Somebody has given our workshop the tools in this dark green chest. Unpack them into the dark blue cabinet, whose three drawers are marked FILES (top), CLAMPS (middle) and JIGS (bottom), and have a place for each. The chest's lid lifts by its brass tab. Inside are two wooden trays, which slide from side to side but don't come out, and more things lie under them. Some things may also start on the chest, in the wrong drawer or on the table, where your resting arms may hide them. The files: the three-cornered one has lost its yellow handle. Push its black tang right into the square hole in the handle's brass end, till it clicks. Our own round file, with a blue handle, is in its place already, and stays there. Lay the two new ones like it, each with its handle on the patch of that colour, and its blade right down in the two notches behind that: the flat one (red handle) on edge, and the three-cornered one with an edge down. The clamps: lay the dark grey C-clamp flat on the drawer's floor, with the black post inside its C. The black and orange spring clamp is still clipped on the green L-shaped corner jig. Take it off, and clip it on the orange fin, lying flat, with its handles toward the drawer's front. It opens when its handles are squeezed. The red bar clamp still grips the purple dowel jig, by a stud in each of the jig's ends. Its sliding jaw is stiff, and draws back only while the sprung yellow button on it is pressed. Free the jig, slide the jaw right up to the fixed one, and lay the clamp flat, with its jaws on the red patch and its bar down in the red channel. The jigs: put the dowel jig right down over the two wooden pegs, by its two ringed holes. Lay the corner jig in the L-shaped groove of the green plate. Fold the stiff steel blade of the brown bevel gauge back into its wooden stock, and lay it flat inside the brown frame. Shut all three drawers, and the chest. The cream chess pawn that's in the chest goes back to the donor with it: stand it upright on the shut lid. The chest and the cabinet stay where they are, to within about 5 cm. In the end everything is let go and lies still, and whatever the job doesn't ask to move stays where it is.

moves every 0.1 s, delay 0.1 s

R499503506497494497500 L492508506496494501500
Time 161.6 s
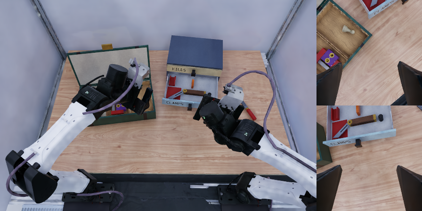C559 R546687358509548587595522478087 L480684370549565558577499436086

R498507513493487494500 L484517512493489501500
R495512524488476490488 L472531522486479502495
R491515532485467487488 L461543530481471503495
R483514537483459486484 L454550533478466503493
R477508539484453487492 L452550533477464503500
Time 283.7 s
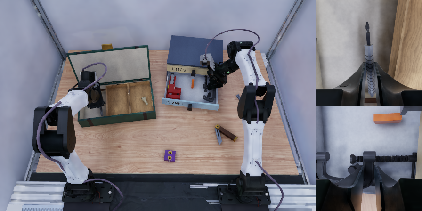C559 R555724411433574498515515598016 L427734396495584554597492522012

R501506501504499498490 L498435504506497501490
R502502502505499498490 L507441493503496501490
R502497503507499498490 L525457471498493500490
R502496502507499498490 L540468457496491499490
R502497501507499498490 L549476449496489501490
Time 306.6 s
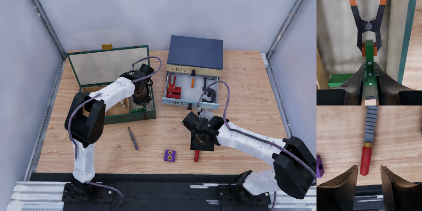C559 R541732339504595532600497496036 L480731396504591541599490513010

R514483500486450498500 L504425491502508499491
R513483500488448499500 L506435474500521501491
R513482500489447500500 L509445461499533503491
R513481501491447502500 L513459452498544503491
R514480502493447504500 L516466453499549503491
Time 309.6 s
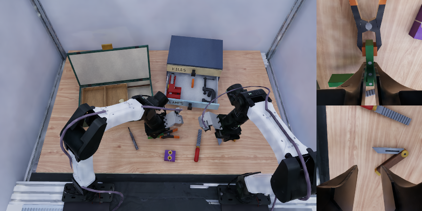C559 R560714344463593494486501599036 L495739355535594497514491401010

L501497499
L500497500
L500497500
L499497500
L499497500
L500497501
L500497501
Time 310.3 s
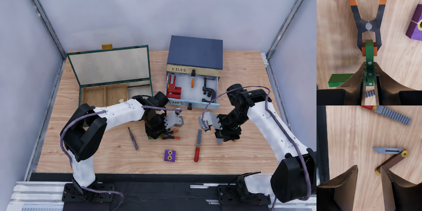C559 R560714344463593494486501599036 L495739355536593495513490401010

L500497501
L501497502
L501497502
L501497502
L502501502502499498491
L502504502502500498491
L502504502502500498491
L501508501
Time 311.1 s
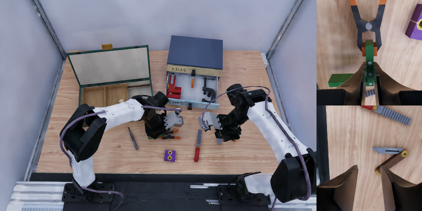C559 R560714344463593494486501599036 L495738355536593496513491401010

L500512500501500499491
L499515499
L498514499
L499513499
L499513499
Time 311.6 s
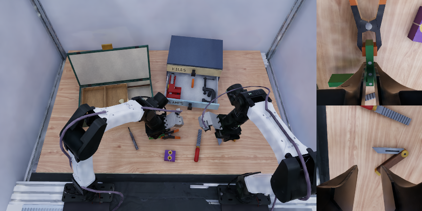C559 R560714344463593494486501599036 L496740355537593497512492401010

L498513499
L498513498
L498512498
L497512498
L497512497
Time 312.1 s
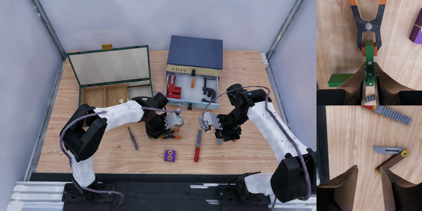C559 R560714344463593494486501599036 L496740356538592498512493401010

L497512497
L497510497
L499508499
L499506500
L499505500
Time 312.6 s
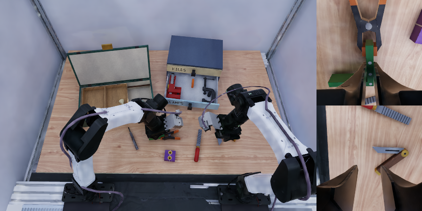C559 R560714344463593494486501599036 L496742355538592498512492401010

L499503499
L499502499
L499502499
L499502499
L499502499
L499502499
L499502499
L499502499
L499502499
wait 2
L499501499500500500522
L499501499500500500522
L499501499500500500520
L502495502
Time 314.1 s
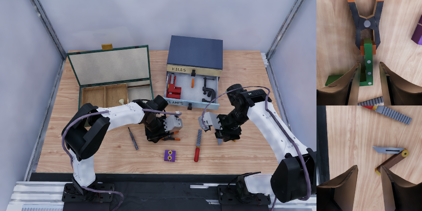C559 R560714343463593494486501599036 L495744354537593496512491401029

L502493503
L502494503
L502494503
L502486503501500498505
L502479503501500498505
R489503504500500500505 L502465503501500498507
R478506507500500500505 L503452504
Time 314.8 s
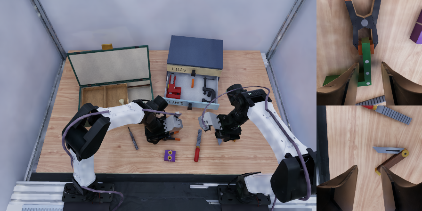C559 R560714343463593494486501599037 L495744354536593495512490401035

R459512513500500500512 L494443515502488498500
R444517519500501500508 L483441524502475499500
R436519525501503500514 L469447531499463501500
R433517531503505500509 L461452537498454503500
R430513536506506502514 L458456539498451504500
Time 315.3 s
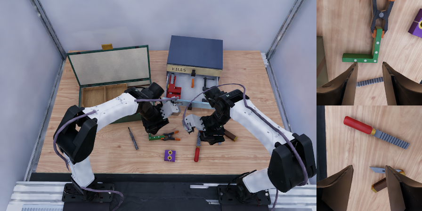C559 R545720344466593487482507598054 L492728361539592503530490405038

R428510538507505503509 L458458538498450504500
R431512535506505503512 L458461537499449503500
R434514533506505503507 L458464537500448502500
R453518525505504503505 L457472536500448501500
R470521519505503503500 L457477537501447500500
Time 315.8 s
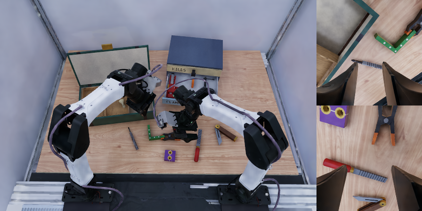C559 R522729353467594489484506599071 L479717376530593520577488437038

R484518514505503503500 L457484538502447499500
R489517511505502503500 L458489539503447499500
R492516507503501502500 L459495541504447499500
R492514506 L460498544505447498500
R492509506 L461501547506447498500
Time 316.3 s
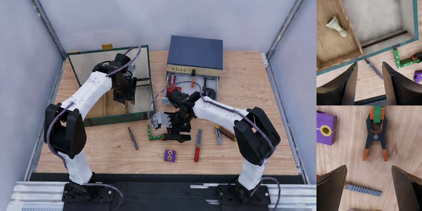C559 R518735355465593493486503599071 L464715387516593532599486491038

R493506505 L460501548507447498500
R494505504 L470508539508460499500
R494504503 L480515529508472500500
R494504503 L488517518507483501500
R494504503 L491520512505489502500
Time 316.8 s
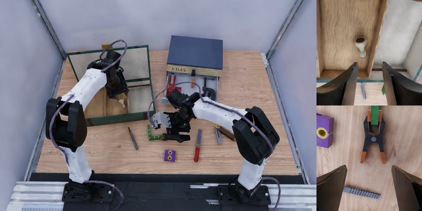C559 R517736356465593493486502599071 L455720398503592538592482534038

R495504503 L491515510504492503500
R497502503 L492510511504494503500
R498500502 L491505510504494503500
R498499501 L491502509504494504500
L491501507503495504500
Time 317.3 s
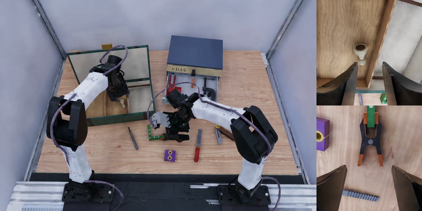C559 R517737357464593494487501599071 L455725399503592540591481537038

L490501506502495504500
L491501505502495504500
L491501505502495504500
L492501505502496503500
L494501503501497502500
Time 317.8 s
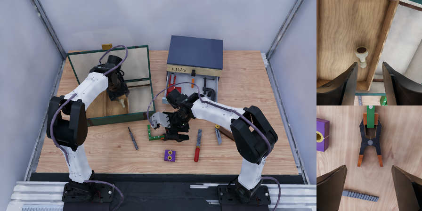C559 R516737357464593494487501599071 L454725400500591541590482539038

L496501502
L497501500
hold
hold
hold
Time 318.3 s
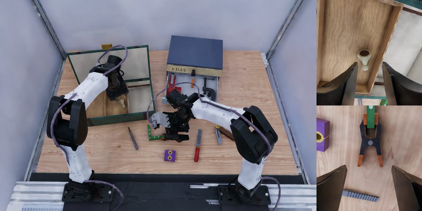C559 R516737357464593494487501599071 L453726400498591542590483541038

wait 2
R500501501 L498502499500499500500
R500504501 L495504499500497500500
R500509502 L495505499
R500514502 L497504501
R500517501 L499504503
R501518500 L500505503
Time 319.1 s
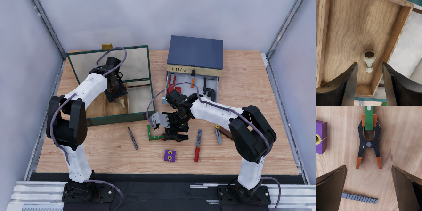C559 R516738358464593495487501599071 L451728400497591541589484543038

R503515499 L500505503
R502513499 L500506502
R502511499 L500507502
R503510498 L500507502
R504509498 L500508502
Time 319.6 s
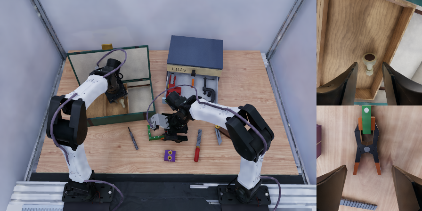C559 R515742358464593495487500599071 L451730400497591541589483543038

R504508497 L500508503
R504507498 L500507502
R504506497 L500506502
R504506497 L500503502
R504505497 L500502503
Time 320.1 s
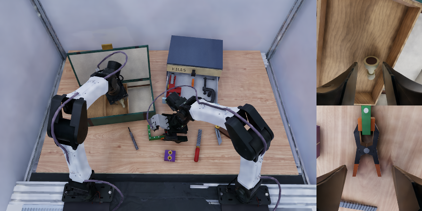C559 R516743358464593495487500599071 L451733400497591541589483543038

R502503499 L500501502
hold
hold
hold
L500502501500500500490
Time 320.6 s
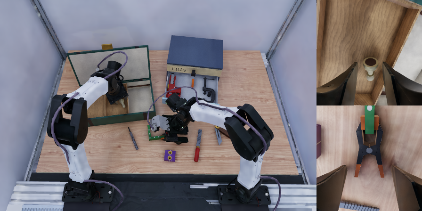C559 R516744357464593494487501599071 L451733400497591542588483543038

L500503500500500500490
R500500500500500500460 L500502500500500500474
R500500500500500500460 L500501500500500500481
R500500500500500500460 L500500501500500500487
R500500500500500500466 L500500501500500500489
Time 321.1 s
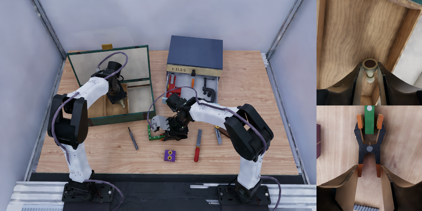C559 R516744357464593494487501599033 L451734400497591542588483544022

R500500499500500500470 L500500500500500500489
R500500500500500500473 L500500500500500500489
R500500500500500500473
R500500500500500500473
R500495500 L500492500
R500491500 L500485500
R500478500 L500472500
R500465500 L500459501
R500451500 L500448502
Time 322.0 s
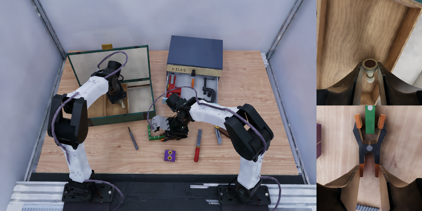C559 R516743357465593494487502599028 L451732400496591541588484544022

R498438504502501502490 L500444499
R504432515502515501490 L499446487
R511431525501528498490 L498449476
R518434534499540496490 L497460452500499500490
R525439538498548494490 L498468436
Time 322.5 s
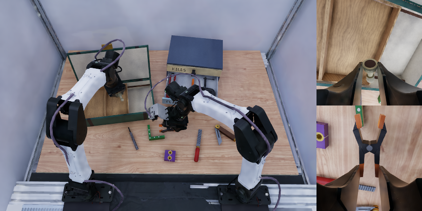C559 R515726362464593499498501600028 L451719399496591540588484544022

R527447536496551494490 L498484423501498500490
R528456533494552493490 L501497420
R528467532494552493490 L502513427501499499490
R529471532495553494490 L501524433501498499490
R529479532497553496490 L501530440502498499490
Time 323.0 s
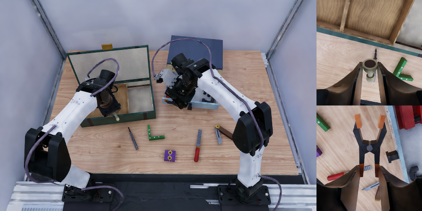C559 R521708379472595517553500585028 L449718371495592539587485546022

R529484533498553498490 L503531446504497499490
R528491534500553499490 L504529465505498498490
R526495537502553500490 L504527480505498498490
R525498538504553500490 L504520497505498498490
R524499540506554500490 L505516503505499499490
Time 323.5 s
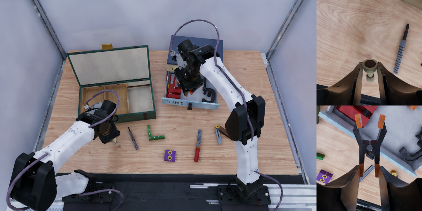C559 R529706393488595527592500540028 L448732351494592538586486549022

R522505536506548500490 L506509506505500499490
R521510531506542500490 L505507505504501499490
R517517519505529499490 L504504503503501499490
R511521514506518499490 L504501501
R507521511506511499490 L503499501
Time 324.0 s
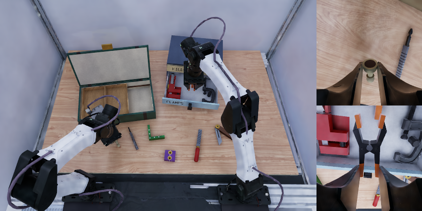C559 R534713402503595531600499495028 L448736352494591541585483549022

R505512511507507500490 L503499500
R502496515510505502490 L502499499
R502490515510504502490 L502499498
R504485512509504501490 L502499498
R503483510508503501490 L502500498
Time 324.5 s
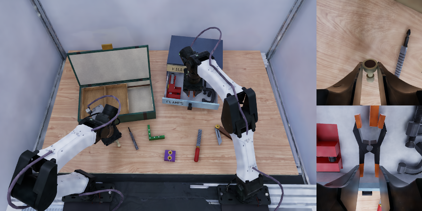C559 R535724402506596529599497490028 L449736352495591542585482549022

R503480510508503501490 L500499499
R503480509508503501490
R503480509508503501490
R503480509508503501490
R503480508507502501490
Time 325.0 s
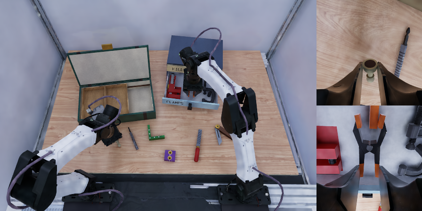C559 R535725403506595530599497489028 L449736352495591542586482548022

R503482506506502501490
R503488504504502501490
R503496502
R502503500
R501506499
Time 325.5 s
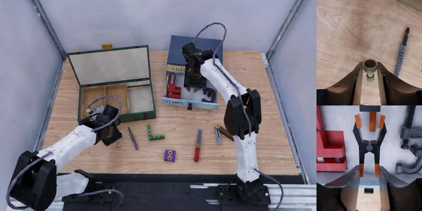C559 R536718405505593537599500487028 L449736352495590542586482548022

R500506498
R500506498
R500505498
R500505498
R500505498
R500505498
R500504499
R500503500
R499502500
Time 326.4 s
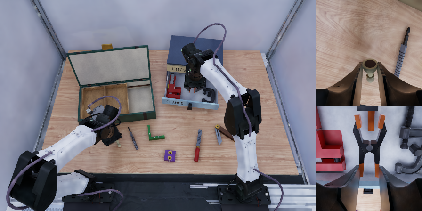C559 R536719405505593536599500487028 L449736352495591542586482548022

R499502500
R499502500
R499502500
R500502500
hold
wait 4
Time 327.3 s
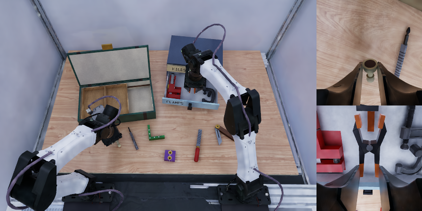C559 R536720405505593536599499487028 L449736352495591542586482548022

hold
R499501500 L501503500
R500503501502500501490 L501505501500501500490
R500506501503500502490 L501510501
R500510502505500503490 L501515502499502501490
R500505503506500503490 L501516502
R498495506508500504490 L502514503
R497484509510500505490 L502510504
R497480509509500505490 L502508504
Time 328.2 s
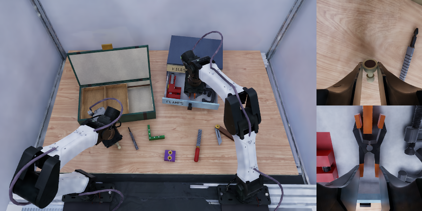C559 R537728404506594533599498487028 L449740351494591540586485548022

R498479506508500504490 L502506504
R499480505507500504490 L502505503
R499483504506500503490 L502504503
R499485503505500503490 L501503502
R499490502503500502490 L501503501
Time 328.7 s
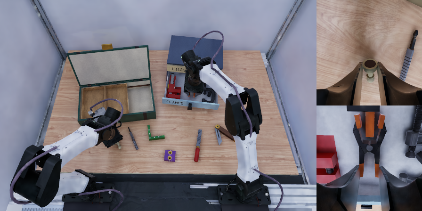C559 R536727405505593537599500486028 L449741352495591541586484548022

R499497502 L501503501
R500502501500500501490 L501503501
R500504500 L500503501
R500506500 L501501501
R500508499499500500490
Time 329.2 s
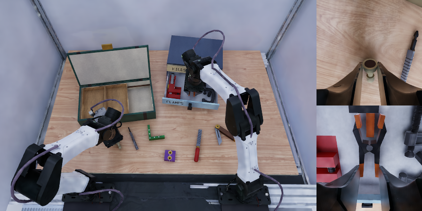C559 R536727405505593538599501486028 L449742352495591541587484547022

R500510499498500500490
R500510500
R500512499
R500512499
R500512499
R500511499
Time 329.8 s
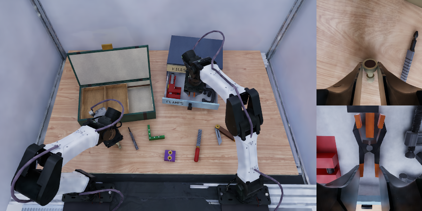C559 R536727405505593537599501486028 L449742352495591541587484547022

R500510500
R500510499
R500508499
R499505499
hold
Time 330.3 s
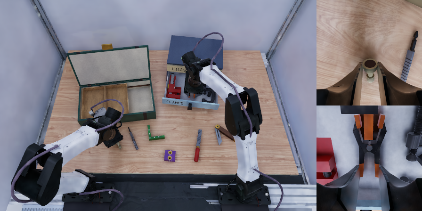C559 R537730405505593536599500486028 L449742352495591541587484547022

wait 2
R499502500498499500490 L500500499
R499504500
R499504500
R500504500
R500504500499500499529 L500500499500500500514
R500504500499500499529 L500501499500500500513
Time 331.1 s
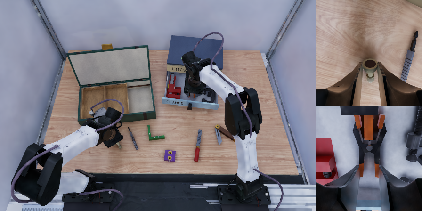C559 R537730405505593536599500486029 L449742352495591541587484547022

R500504499499500499527 L500501499500500500511
hold
hold
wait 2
R500495500500500500500 L500493500504500498508
R500490500501500500500 L500486500508500496508
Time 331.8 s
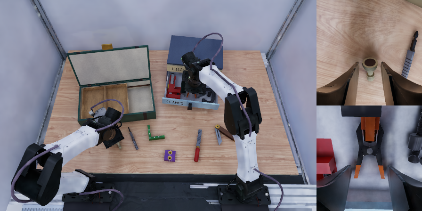C559 R536731405504593536599500486056 L449742352495591541587484547035

R500477500 L500472505514500494518
R500465500 L501462510519501493513
R500459500 L499456528516503498510
R501459498499500499500 L496455542511505505500
R503473494 L494452558508506510500
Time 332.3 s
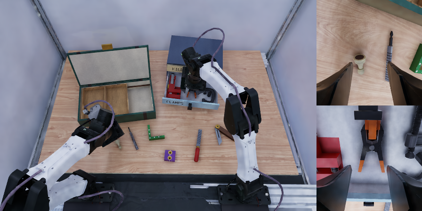C559 R536724407504593537599501486056 L450730356502581559586468541053

R503483493497500498500 L494447567508507512500
R504493491497500498500 L492445566509507513500
R503494493 L490442564510507514500
R502491496 L489442564510507514500
R501490498 L488446563509507515500
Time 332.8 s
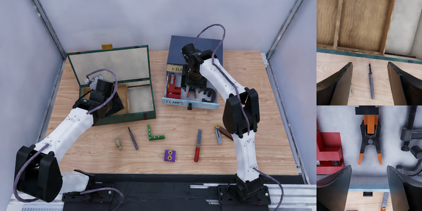C559 R536721405505594534599499486056 L450711380498575566591475532054

R501489499 L486447562508506516505
R500490500 L486447562508506516505
R500491501 L486446562509506516505
R500492501 L486446561509505516500
R500492501 L485450557508505515500
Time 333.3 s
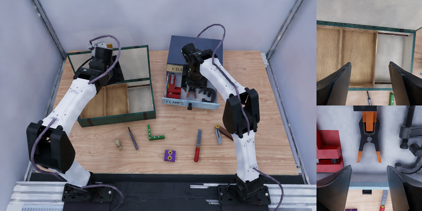C559 R536721405506594533599499486056 L449692405494566574597485521059

R500493501 L486453553507504514500
R500494500 L486462543505503512500
R500494500 L486469534504502511500
R500494501 L488478523502501509500
R501495501 L488483516502500507500
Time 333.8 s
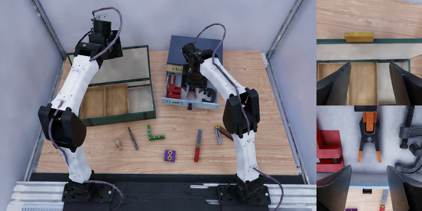C559 R536720405506594533599499486056 L447676425492559581599495514059

R501497500 L489489510501499506500
L489492506501499504500
L490493505502498503500
R500502500 L491493505502498502500
R500503500 L492492505503498502500
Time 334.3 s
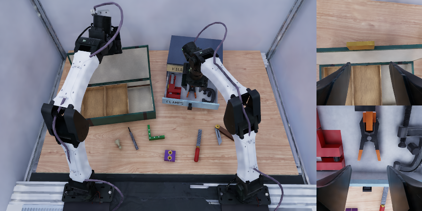C559 R537718405505594535599499486056 L447675427491559580599499512059

R500503500 L492492505503498502500
R500503500 L492493505503498502500
R500503500 L495493505502498501500
R500503500 L498496504
R500503500 L500498502
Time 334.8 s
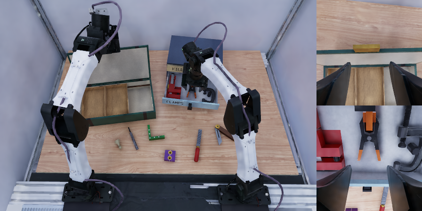C559 R537718405505594535599499486056 L444673428489557581599500513059

R500503500 L501502499
R500503500 L501502499
R500503500 L501502499
R500503500 L501502499
R500503500 L501502499
R500503500 L501502499
R500502500 L501502499
R499502500 L501502499
R500502500 L501502499
R498493495507500499500 L500503501
R497483489513500498500 L500505502
R495470478525500497494 L499507505
R488451476538500498494 L498509508
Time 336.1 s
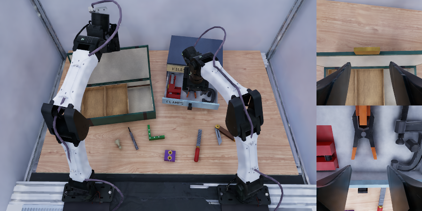C559 R538721401509593536599496487056 L444672428488557582599501514059

R484453472547501498493 L497511511
R483461475551502499500 L496511513
R484476477551504499500 L496509514
R485486477550506499500 L497505515503501499500
R489496491541507500500 L499503515504502499500
